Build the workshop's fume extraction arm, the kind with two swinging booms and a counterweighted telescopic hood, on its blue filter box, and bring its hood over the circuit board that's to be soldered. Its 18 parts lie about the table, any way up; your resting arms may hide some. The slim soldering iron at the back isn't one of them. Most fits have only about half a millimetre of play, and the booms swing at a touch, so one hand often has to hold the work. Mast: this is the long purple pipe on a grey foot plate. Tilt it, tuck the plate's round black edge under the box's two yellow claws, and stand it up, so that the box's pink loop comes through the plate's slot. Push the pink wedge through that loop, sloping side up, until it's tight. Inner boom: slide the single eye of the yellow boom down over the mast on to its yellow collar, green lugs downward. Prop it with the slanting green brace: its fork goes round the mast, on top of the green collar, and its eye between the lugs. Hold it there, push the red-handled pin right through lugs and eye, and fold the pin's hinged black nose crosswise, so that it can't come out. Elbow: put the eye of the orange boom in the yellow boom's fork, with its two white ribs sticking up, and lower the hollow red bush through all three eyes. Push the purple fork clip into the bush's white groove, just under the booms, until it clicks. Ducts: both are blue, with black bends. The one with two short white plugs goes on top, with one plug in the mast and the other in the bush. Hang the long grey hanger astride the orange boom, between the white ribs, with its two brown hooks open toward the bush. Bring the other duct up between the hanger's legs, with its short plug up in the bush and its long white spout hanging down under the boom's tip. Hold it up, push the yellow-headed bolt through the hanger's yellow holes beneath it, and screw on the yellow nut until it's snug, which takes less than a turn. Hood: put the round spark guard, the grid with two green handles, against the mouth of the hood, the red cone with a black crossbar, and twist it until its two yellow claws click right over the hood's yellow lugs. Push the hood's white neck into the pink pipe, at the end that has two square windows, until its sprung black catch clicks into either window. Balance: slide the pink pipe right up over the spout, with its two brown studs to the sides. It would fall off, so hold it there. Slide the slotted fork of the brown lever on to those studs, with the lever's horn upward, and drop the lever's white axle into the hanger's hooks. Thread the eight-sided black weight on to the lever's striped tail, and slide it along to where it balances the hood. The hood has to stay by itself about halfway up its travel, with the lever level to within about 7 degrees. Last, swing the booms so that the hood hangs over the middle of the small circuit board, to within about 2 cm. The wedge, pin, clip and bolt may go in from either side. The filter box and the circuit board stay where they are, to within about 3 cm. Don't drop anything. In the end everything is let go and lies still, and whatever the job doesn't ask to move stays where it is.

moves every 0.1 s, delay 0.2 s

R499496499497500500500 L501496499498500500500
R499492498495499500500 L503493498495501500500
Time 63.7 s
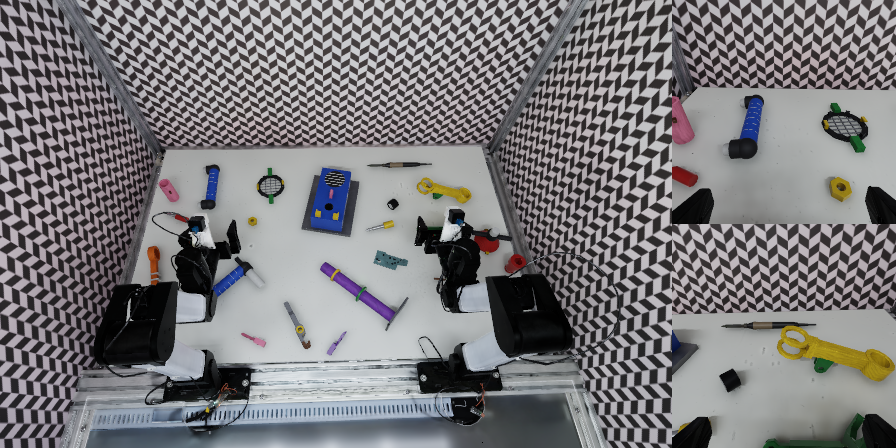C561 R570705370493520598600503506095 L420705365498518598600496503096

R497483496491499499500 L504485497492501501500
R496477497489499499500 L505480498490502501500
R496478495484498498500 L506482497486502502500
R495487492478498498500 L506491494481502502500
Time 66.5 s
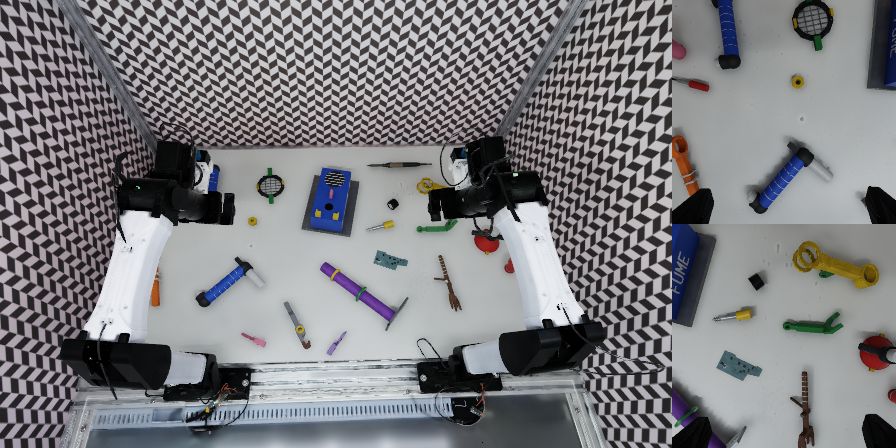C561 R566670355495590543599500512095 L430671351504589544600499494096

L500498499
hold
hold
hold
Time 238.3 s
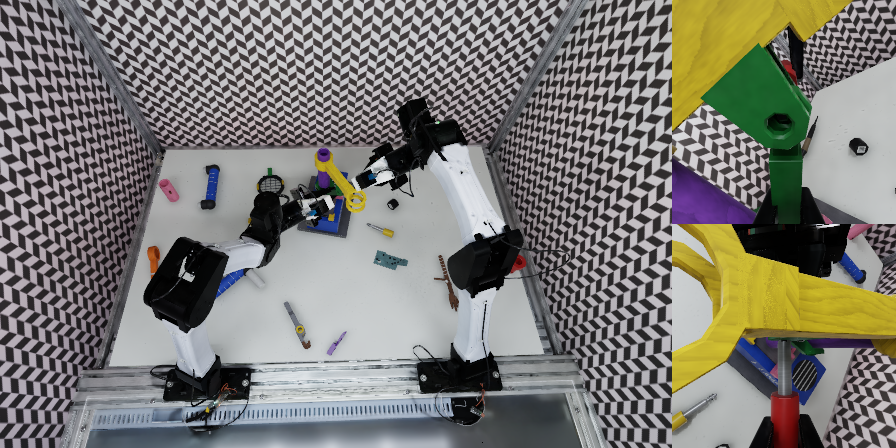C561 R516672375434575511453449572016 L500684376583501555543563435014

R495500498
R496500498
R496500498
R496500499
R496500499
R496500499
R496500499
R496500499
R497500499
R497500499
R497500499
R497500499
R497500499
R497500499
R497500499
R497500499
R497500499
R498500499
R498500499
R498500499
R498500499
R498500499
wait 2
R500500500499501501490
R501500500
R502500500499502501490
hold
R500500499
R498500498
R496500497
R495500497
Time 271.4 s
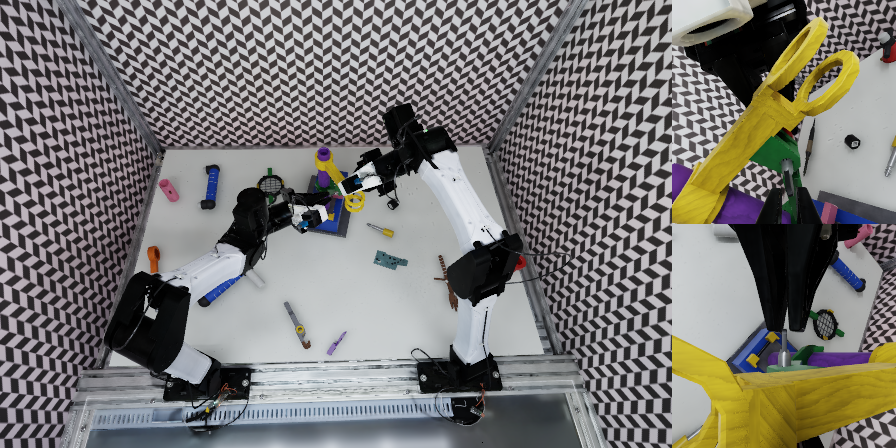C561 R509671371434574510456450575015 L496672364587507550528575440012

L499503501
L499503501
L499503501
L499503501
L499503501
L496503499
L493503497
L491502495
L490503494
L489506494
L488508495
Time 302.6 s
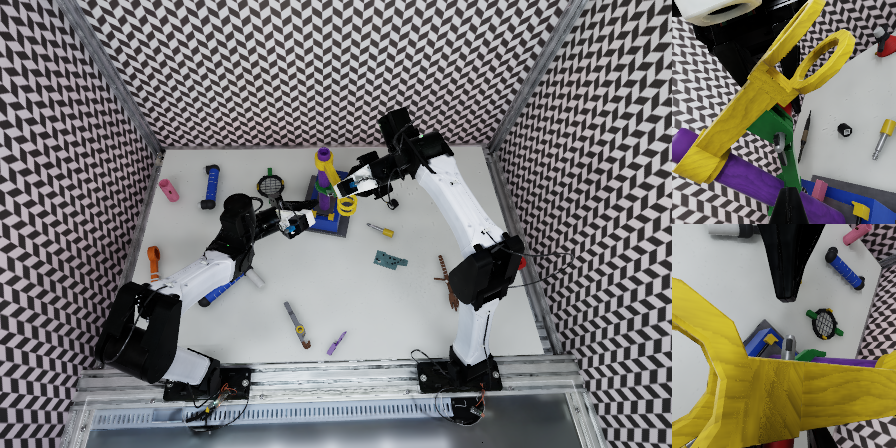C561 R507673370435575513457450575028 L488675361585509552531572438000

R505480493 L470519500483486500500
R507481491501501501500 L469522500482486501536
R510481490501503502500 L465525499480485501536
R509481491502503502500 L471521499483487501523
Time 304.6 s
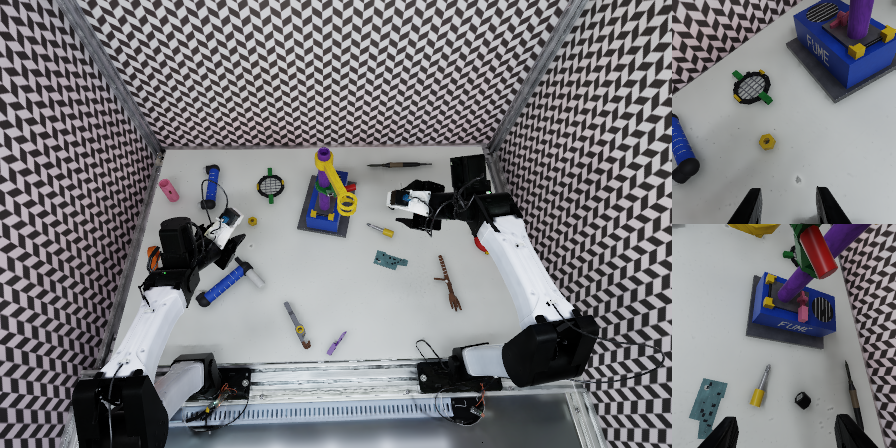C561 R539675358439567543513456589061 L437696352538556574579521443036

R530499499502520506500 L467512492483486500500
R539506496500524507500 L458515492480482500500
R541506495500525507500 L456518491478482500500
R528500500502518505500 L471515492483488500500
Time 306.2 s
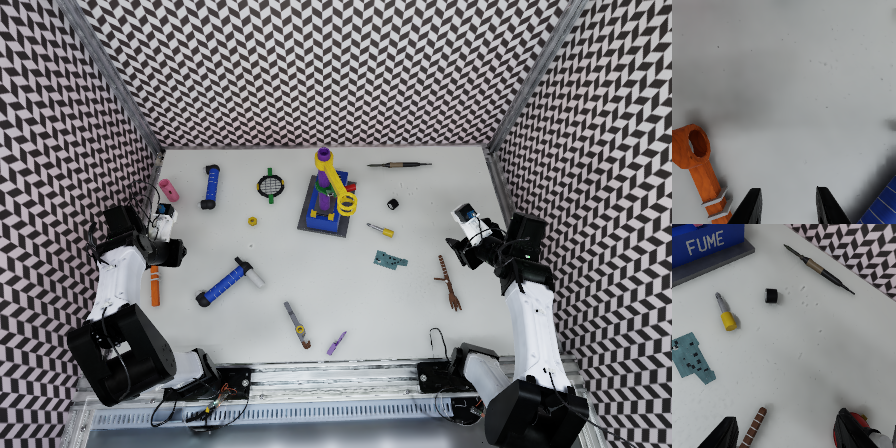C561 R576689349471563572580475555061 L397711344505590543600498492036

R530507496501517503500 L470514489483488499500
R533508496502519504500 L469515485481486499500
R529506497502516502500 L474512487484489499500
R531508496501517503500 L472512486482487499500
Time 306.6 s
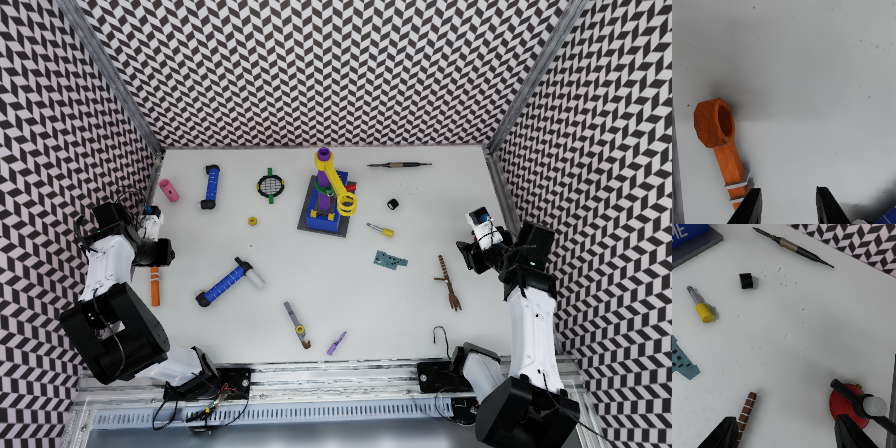C561 R585693347480564574589481541061 L387715342502595531600497505036

R534508496501519503500 L472512484480486499500
R530507496501516502500 L476509487483488499500
R531510495501517503500 L487508486487493499500
R534512495501519503500 L499504486491497499500
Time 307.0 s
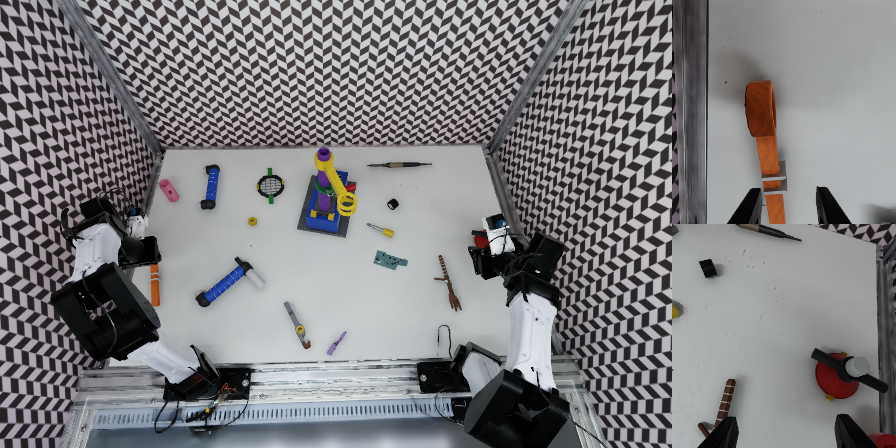C561 R594698344491565575596486524061 L378718341498598519598498520036

R530510496501516502500 L501502490493499498500
R531512495500517503500 L501502493494500499500
R535512495500519503500 L501501493495500499500
R531510496500516502500 L501502495496500499500
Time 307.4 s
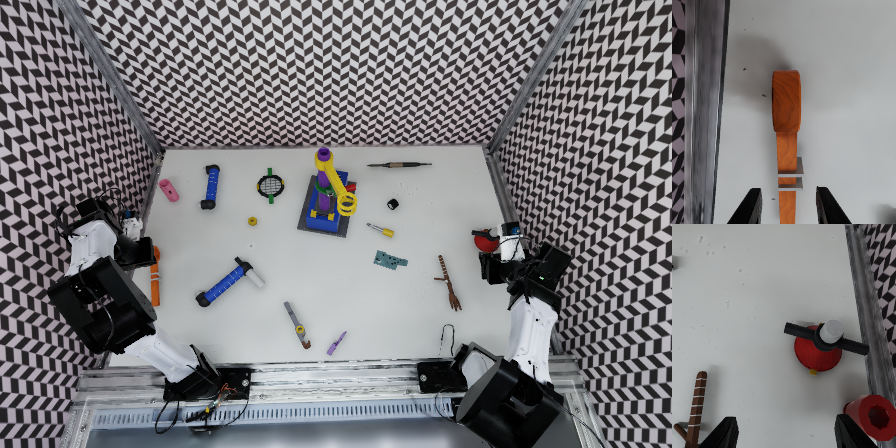C561 R602703341500567575599492507061 L376719339498599513597499524036

R531512495500516502500 L501502496497500499500
R531510496501516501500 L500502498
R532511495500516501500 L500501500
R524506498501512500500
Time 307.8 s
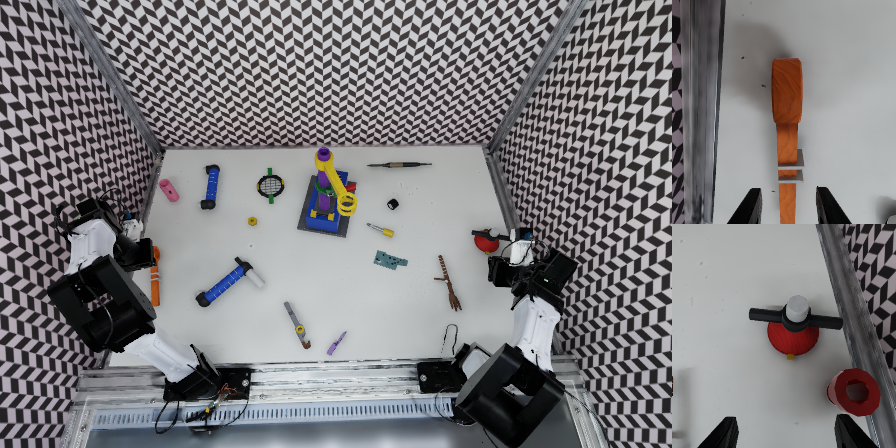C561 R610708339509569572600497491061 L376719337499600509597499524036

R521503500501510499500
R520503500501509499500
R520505499501509499500
R519504499501509499500
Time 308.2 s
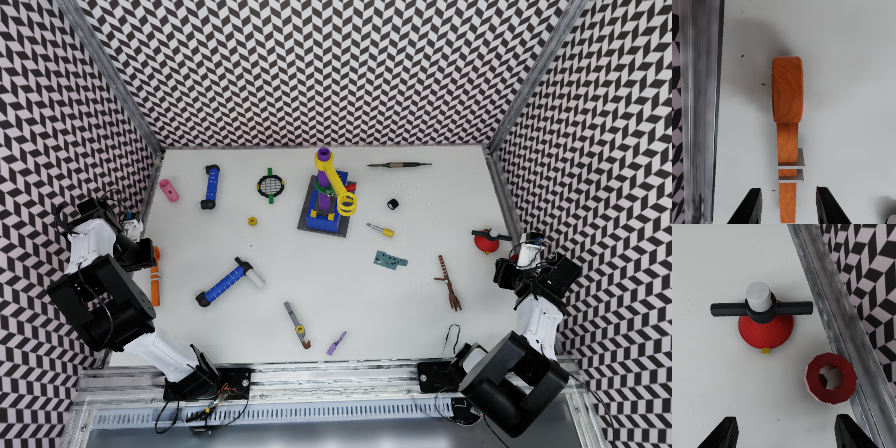C561 R616711338515570570598500479061 L376719337499600509597499524036

R517502500501508498500
R516501501501507498500
R516502500500506498500
R516502499500506499500
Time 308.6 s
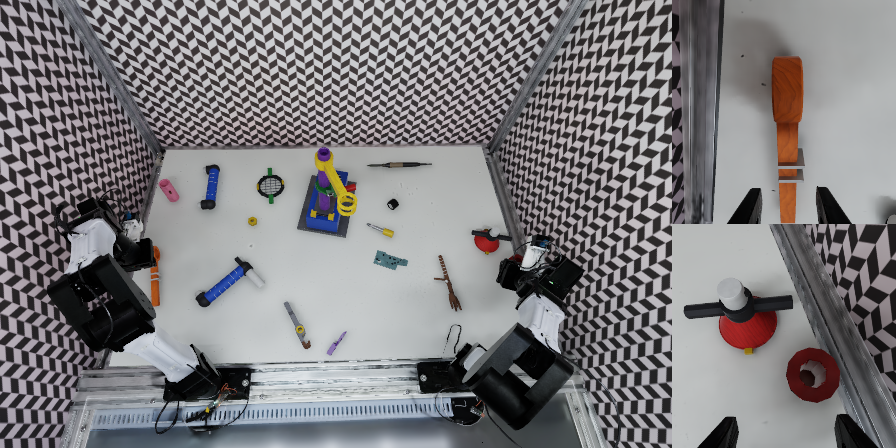C561 R620714337519571568596501472061 L376719337499600509597499524036

R514501500500506499500
R512498501501504498500
R510496502502503497500
R509495503502502496500
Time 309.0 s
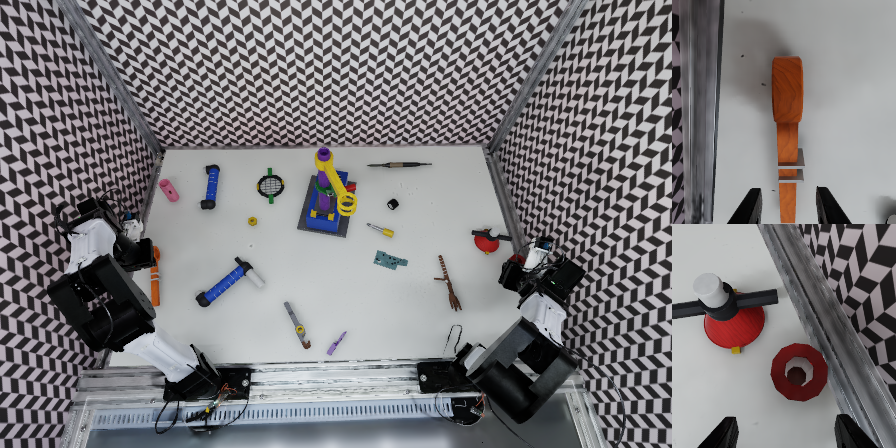C561 R622716336521572566595503468061 L376719337499600509597499524036

R508496503501502497500
R507497502501502497500
R507497502501501497500
R506497502
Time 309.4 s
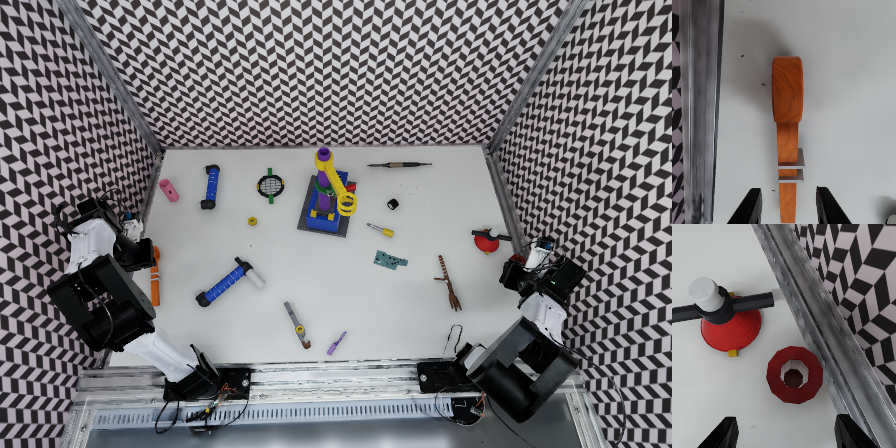C561 R623715336522572566594502466061 L376719337499600509597499524036

R504498501
R503498501
R502499500
hold
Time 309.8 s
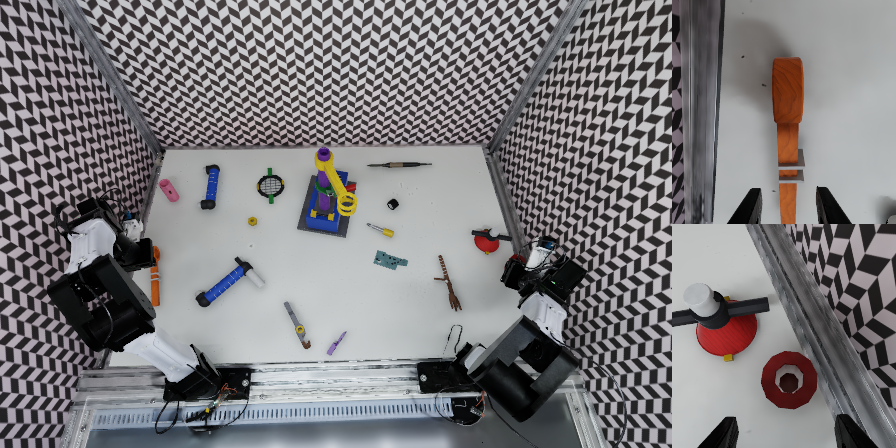C561 R624715337523571567594501466061 L376719337499600509597499524036

hold
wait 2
R501504505500503500500 L501512502
R501508509500505500500 L502522504500501501500
R502508509500506500500 L502523503
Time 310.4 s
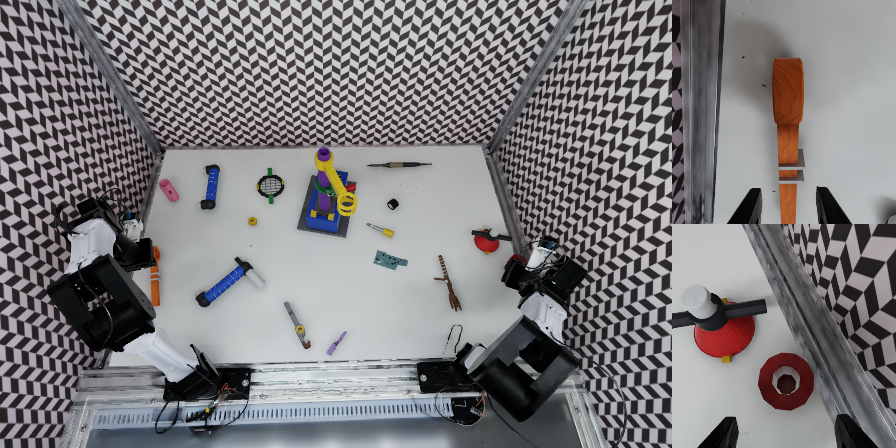C561 R624715337524570567594500465061 L376719337499600509597499524036

R502510510500506501500 L503525500
R504510509501507501500 L502522500
R503510509501506501500 L501519500
R503508509501504500500 L502516499
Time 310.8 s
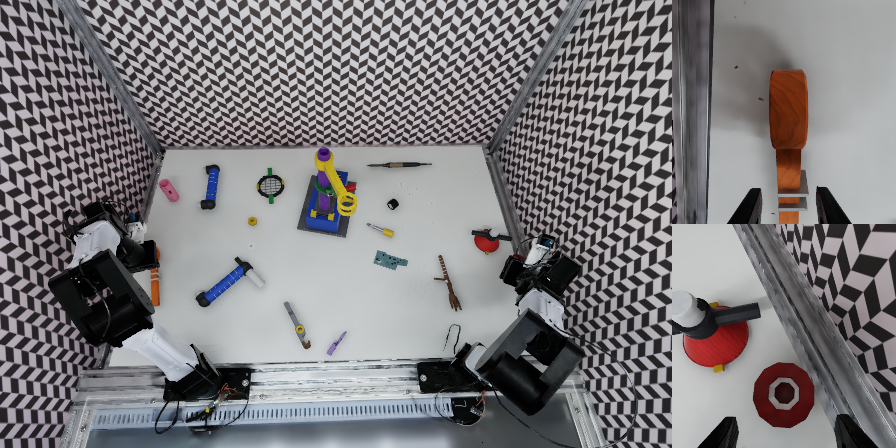C561 R625717339527571565592500462061 L375724338498600509597499524036

R503507508501503500500 L502513498
R502506508 L502511497
R502506508 L503511496
R501504509 L503510496
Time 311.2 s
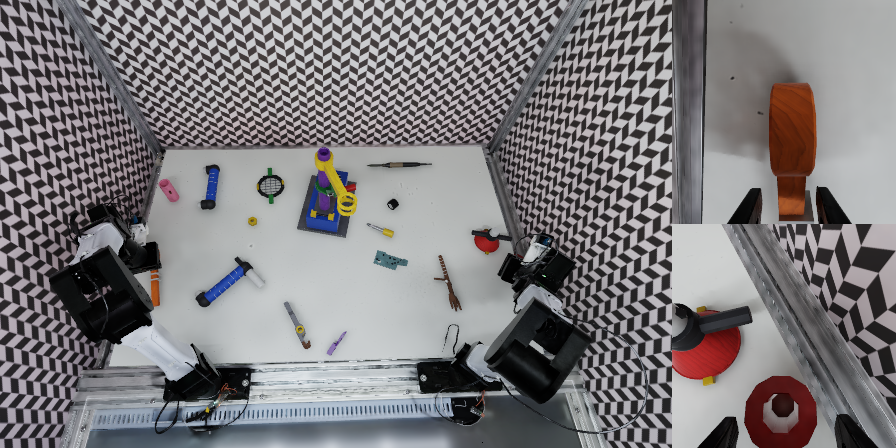C561 R627721342530571563591500458061 L375729339498599511597500524036

R502504509 L504508495
R501503509 L504506494
R501500507 L505506494
R500497506 L505506494
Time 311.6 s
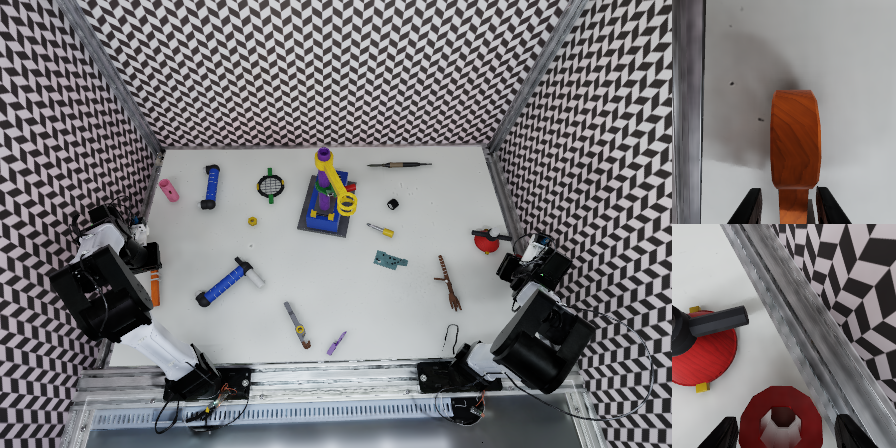C561 R627723343529572563590501457061 L374730340497599511597500524036

R500496505 L505506494
R499497505 L504504495
R499497505 L501502497
R499497504 L500501498
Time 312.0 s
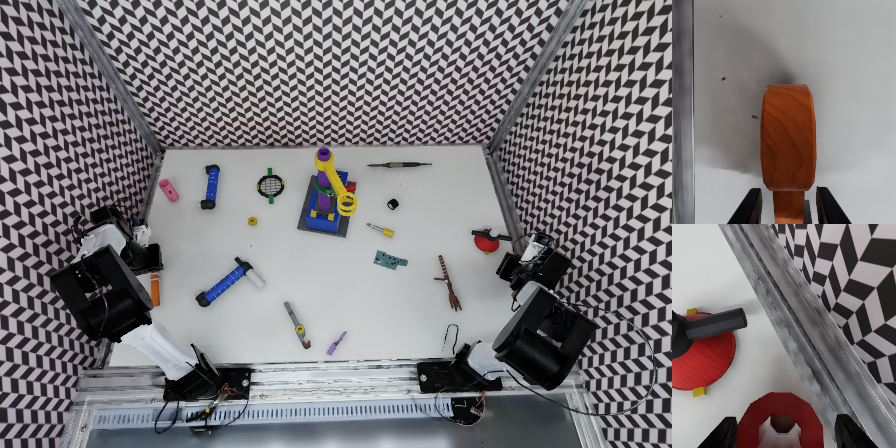C561 R627724344530572563590500457061 L375731339498599510597500524036

R501498503
R501498502
R501498502
R501498501
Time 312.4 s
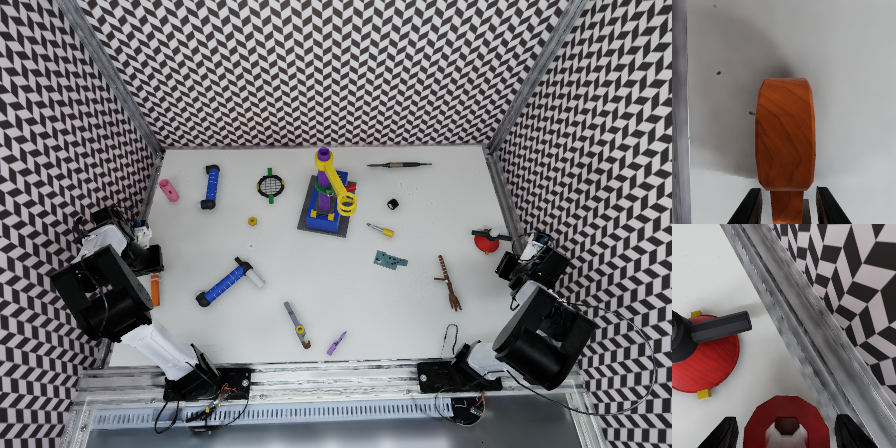C561 R627724344530571564590501457061 L376731338498600509597500524036

R501498501
hold
hold
hold
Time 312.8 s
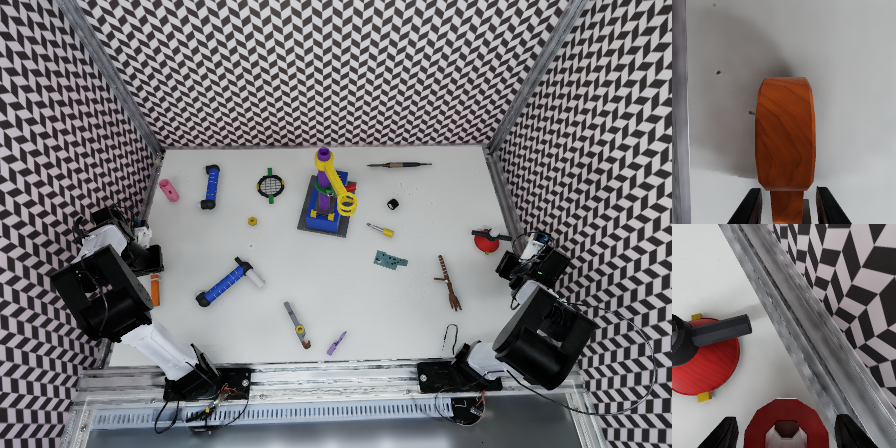C561 R627723345530571564590501457061 L376731338498600509597500524036

hold
R500501499500500500460 L500499500500500501465
R500501499500500500460 L500499500500500501465
R500501499500500500460 L500499500500500500480
R500501499500500500460 L500500500501500500480
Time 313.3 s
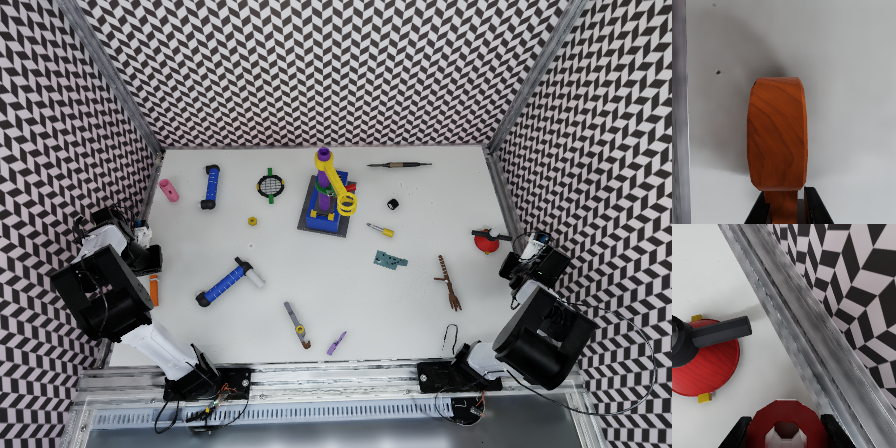C561 R627723345530571564590501457042 L376731338498600509597500524021

R500501499500500500460 L500500500501500500480
R500501499500500500460 L500500500
hold
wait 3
L500500500500500500515
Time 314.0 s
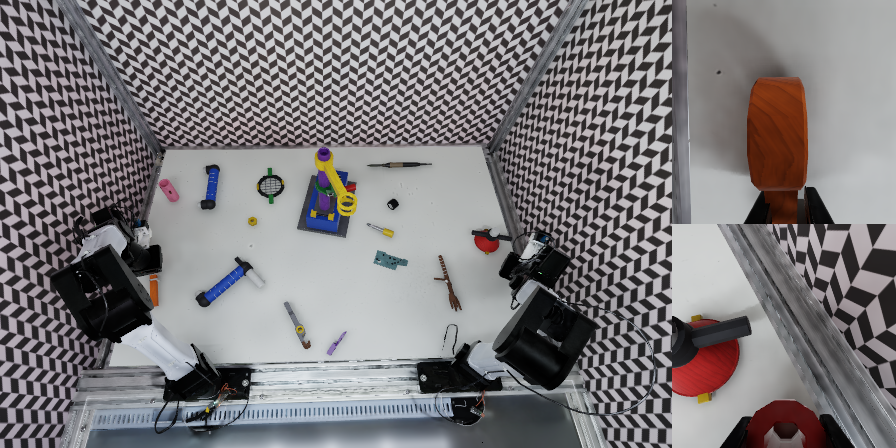C561 R627723345530571564590501457041 L376731338498600509597500524022

L500500500500500500515
L500500500500501500514
L499497502
L499497502
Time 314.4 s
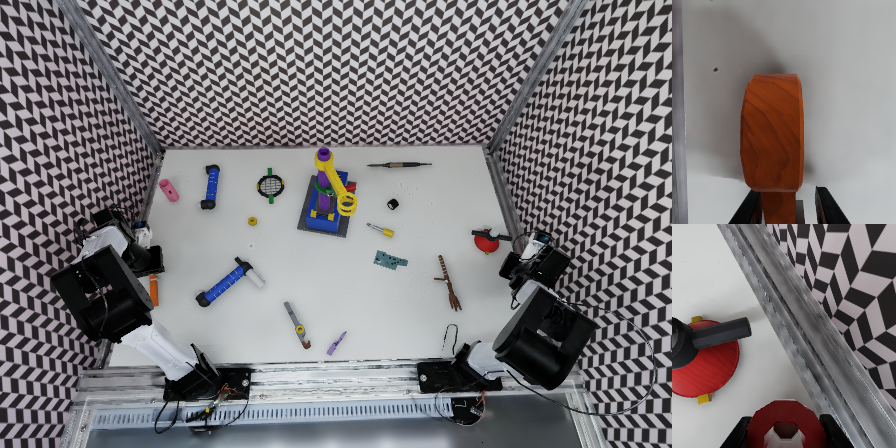C561 R627723345530570564590501457041 L376732338498600509597500524035

R499502499 L499497502
L499497502
L499497502
L499497502
L499497502
L499498502
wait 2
L501490498
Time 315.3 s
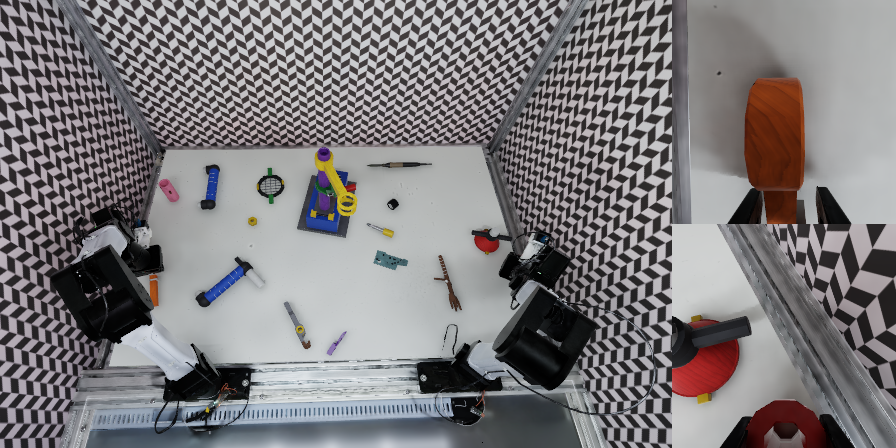C561 R627723345530570564590501457041 L376731339497600510597500524036

L501479497
L501470497
L501463496
L502462495
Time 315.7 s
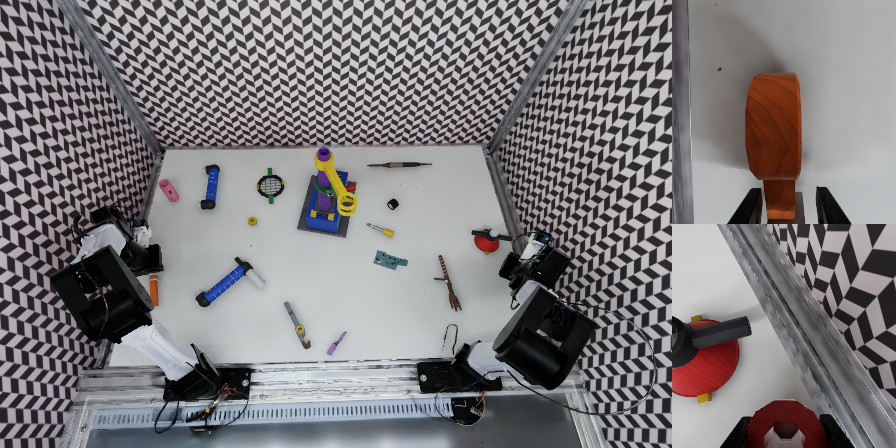C561 R627723345530570564590501457041 L376729338498600508597500523036

L503464493
L504476493
L504487493
L503495494
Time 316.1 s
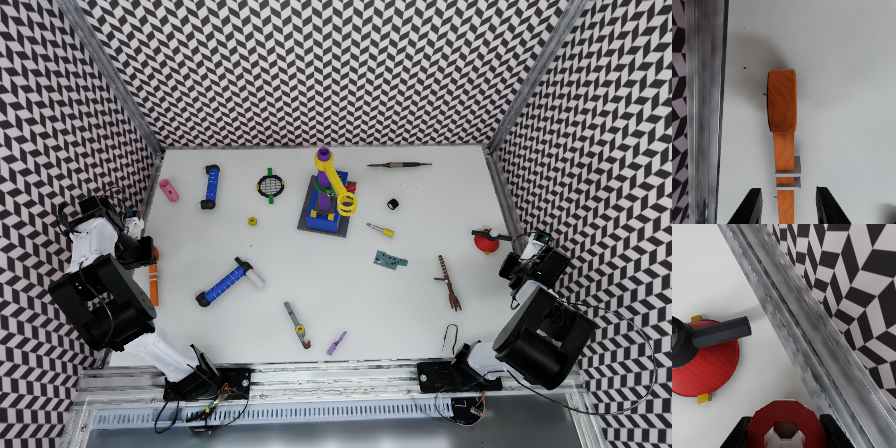C561 R627723345530570564590501457041 L375718339497599510597501523036

L502497496
L501497498
L500497499
L500497499
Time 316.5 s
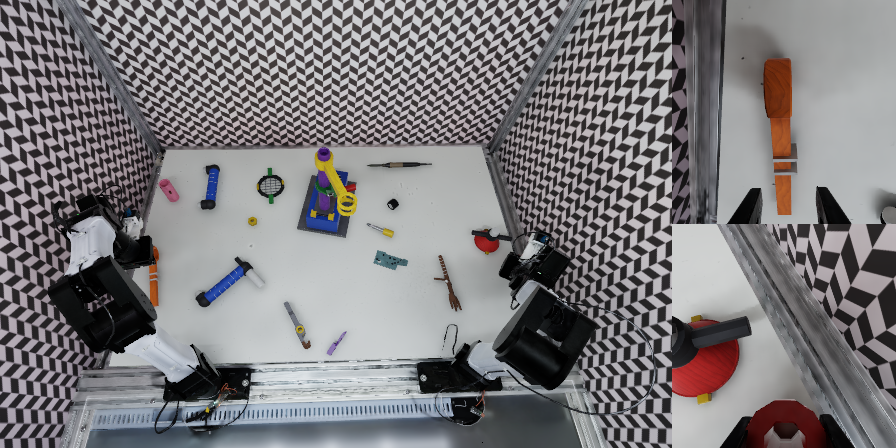C561 R627723345530570564590501457041 L376717337498600509597500523036

L500497499
L500498499
hold
hold
